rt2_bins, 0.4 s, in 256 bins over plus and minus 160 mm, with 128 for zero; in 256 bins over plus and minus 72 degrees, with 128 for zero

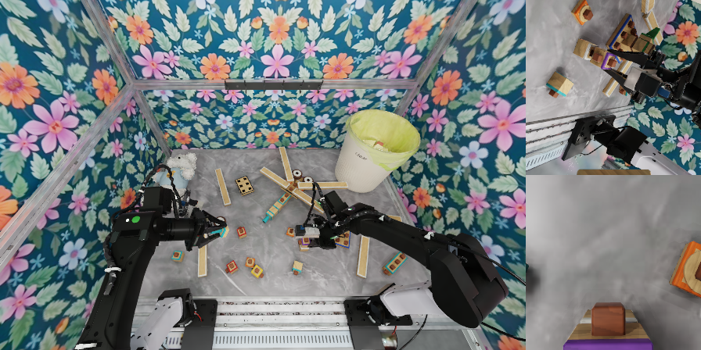R 216 -118 66, -3 45 -89, 100 6 0, 31. L 188 183 248, 24 -80 -55, 41 -43 80, 30. Camera -46 62 799, 62 0 -78, 0 -100 0

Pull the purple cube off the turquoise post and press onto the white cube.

0 127 127 125 128 129 128 255 128 128 128 128 128 128 255
